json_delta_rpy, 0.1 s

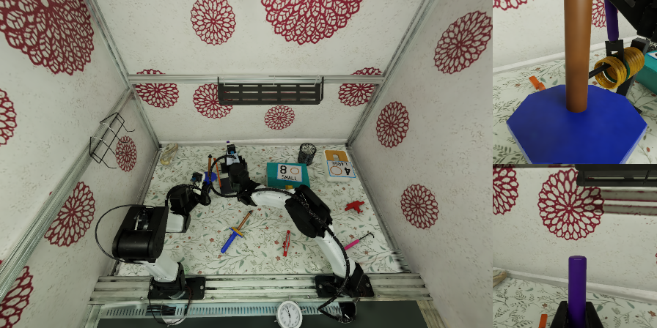R 489 122 227, 97 22 4, 22 -97 1, 12. L 387 219 123, 85 -47 -24, -48 -88 0, 19. Camera -127 54 885, 64 -1 -77, -1 -100 0

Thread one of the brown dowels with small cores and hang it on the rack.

{"right": {"position": {"x": -0.2, "y": 0.5, "z": -0.3}, "rotation": {"roll": -0.5, "pitch": -0.1, "yaw": 0.2}, "grip": 0.00}, "left": {"grip": 0.00}}
